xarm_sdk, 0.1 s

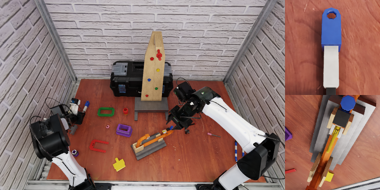R 248 -78 209, -3 40 -92, -69 -67 -27, 33. L 418 445 32, 76 -16 -64, -18 -98 2, 35. Camera -116 65 887, 63 -1 -78, 1 -100 1
right.set_servo_cartesian([248.1, -77.8, 208.5, -163.5, 17.3, -41.0])
right.set_gripper_position(305)
left.set_servo_cartesian([417.8, 445.2, 31.6, 177.8, -50.5, -8.9])
left.set_gripper_position(322)

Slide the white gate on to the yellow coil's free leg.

right.set_servo_cartesian([247.8, -77.9, 208.4, -163.6, 17.3, -41.0])
right.set_gripper_position(314)
left.set_servo_cartesian([435.3, 443.1, 28.9, 179.1, -51.9, -9.9])
left.set_gripper_position(330)
